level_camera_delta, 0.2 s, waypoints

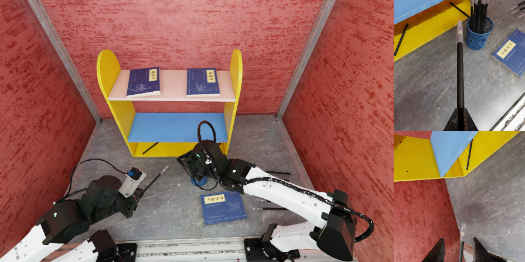R -58 596 373, -68 53 51, 47 85 -25, 32. L -199 637 272, 44 68 59, 80 0 -60, 7. Camera 855, 0 75 66, 100 0 0

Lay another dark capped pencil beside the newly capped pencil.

R525518499505481488501 L508546514501475501493
